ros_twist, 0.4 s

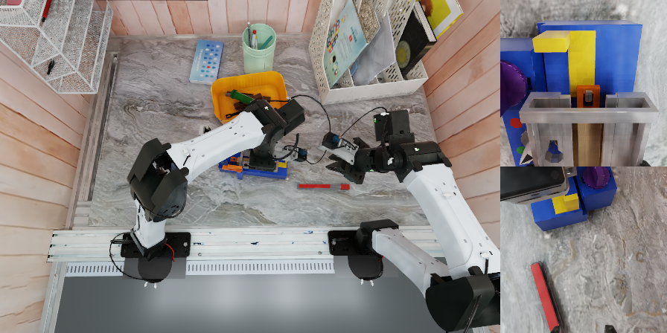R 206 -199 126, 22 52 -82, 92 -39 0, 26. L 235 -13 81, 0 -1 -100, -99 15 -1, 58. Camera -18 20 808, 30 1 -95, -1 -100 -1

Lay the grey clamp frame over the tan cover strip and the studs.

right_twist: {linear: {x: 0.000, y: 0.000, z: 0.000}, angular: {x: 0.00, y: 0.00, z: 0.00}}
right_gripper: {position: 0.026}
left_twist: {linear: {x: -0.004, y: 0.000, z: -0.002}, angular: {x: 0.00, y: 0.00, z: 0.00}}
left_gripper: {position: 0.052}
